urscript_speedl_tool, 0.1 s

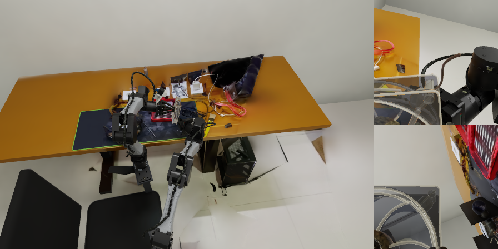R -55 1011 904, -66 10 75, -22 93 -31, 5. L -81 904 887, 98 18 -1, 4 -24 -97, 20. Camera 1152, 0 76 65, 100 0 0

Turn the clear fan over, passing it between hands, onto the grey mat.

speedl(in_tool([0.005, 0.003, 0.012, -0.01, 0.06, -0.10]), a=5) # right
rq_move(255) # right
speedl(in_tool([0.143, 0.013, -0.029, 0.13, -0.17, 0.49]), a=5) # left
rq_move(200) # left
